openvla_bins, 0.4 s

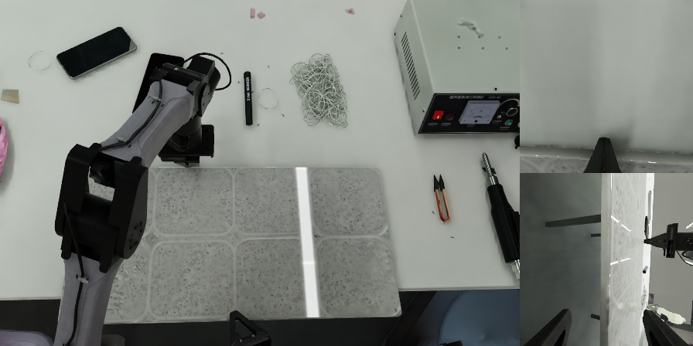R -41 269 802, -41 -60 69, 4 -77 -64, 65. L -144 -22 941, -10 45 89, 99 1 10, 0. Camera 856, 6 -44 -90

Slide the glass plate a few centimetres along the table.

128 128 128 128 128 128 182 128 129 125 129 128 128 0
